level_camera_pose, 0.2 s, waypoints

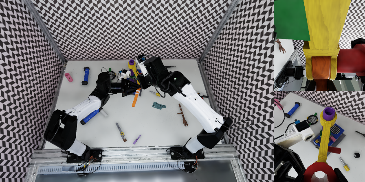R 38 607 427, -39 69 60, 83 0 55, 42. L 21 664 396, 100 2 3, 2 -100 -1, 16. Camera 943, 2 87 49, 100 -2 0
R510652357461569560583500555042 L505666349600502503502400499016

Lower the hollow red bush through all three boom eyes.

R510652357461571559583499555000 L506666348600501502501400499000
